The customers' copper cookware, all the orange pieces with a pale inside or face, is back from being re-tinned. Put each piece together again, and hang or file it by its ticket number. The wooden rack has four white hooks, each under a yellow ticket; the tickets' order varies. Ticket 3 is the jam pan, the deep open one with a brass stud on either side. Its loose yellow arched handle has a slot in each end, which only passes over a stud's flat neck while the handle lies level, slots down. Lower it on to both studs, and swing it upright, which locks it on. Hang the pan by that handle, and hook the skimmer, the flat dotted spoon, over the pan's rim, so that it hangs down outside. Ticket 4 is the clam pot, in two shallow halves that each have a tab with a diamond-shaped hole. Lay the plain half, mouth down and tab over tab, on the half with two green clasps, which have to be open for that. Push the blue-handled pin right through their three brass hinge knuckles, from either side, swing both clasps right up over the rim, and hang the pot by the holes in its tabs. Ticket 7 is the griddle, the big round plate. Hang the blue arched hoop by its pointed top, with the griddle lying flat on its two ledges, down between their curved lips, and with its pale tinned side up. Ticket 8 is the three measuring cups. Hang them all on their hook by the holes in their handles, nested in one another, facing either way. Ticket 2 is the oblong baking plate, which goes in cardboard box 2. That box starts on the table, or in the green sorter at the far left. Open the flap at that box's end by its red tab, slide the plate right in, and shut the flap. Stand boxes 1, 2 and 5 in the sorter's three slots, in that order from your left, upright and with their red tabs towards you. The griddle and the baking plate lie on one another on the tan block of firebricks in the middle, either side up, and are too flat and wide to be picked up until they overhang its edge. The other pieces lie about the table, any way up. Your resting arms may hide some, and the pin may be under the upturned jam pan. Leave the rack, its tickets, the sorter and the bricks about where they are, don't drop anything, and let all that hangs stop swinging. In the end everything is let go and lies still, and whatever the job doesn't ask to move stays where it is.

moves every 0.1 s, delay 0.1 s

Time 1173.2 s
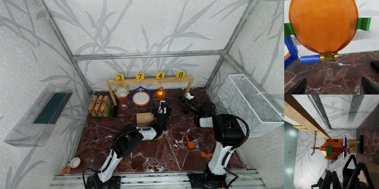C549 R556665378413485547485599504000 L531679379504503600600504496090

R504488490503499500500 L488481487503497496500
R504490492 L487484488503497496500
R504491493 L488482490503497496500
R505491493 L488480490504497495500
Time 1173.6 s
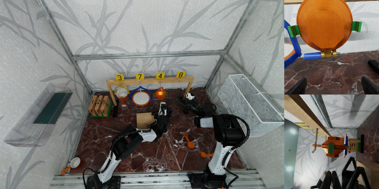C549 R556665377412484546485599506000 L531681375504504600600505496090

R504492495 L488479490504497495500
R503494497 L488479491504497495500
R501498499 L488479494504497496500
L488479497503497496500
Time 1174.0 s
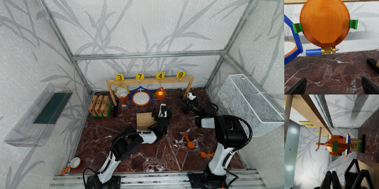C549 R557662376413483546485599508000 L531681373504503600600504496090

L487479499503497496500
L488479499503497496500
L488480499503497496500
L490483500503497497500
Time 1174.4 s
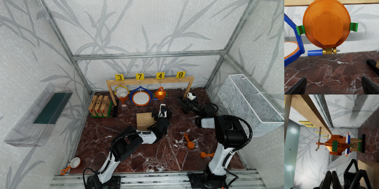C549 R557662376412484545485599507000 L530678372503502600600502497090

L493489500502498498500
L496497500
L498502501
L499503501
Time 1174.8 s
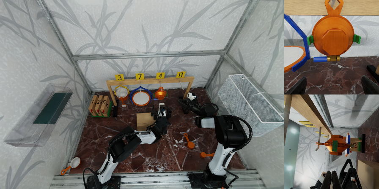C549 R557662376412484546485599507000 L529675372502499600600499498090

L500502501
L500502501
hold
L500502501
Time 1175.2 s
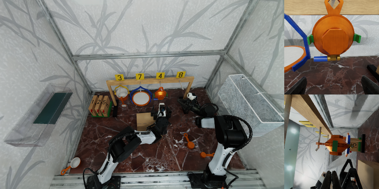C549 R557662376413484546485599507000 L528675372502499600600500498090

L500502501
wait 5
R503508488494501495540 L487496499499497497500
R506517476488501489540 L473490496499493495500
R508517463484501484540 L462485493498491492500
R508515460483500481527 L458478491499489489500
R508521458480499480519 L457477489499489487500
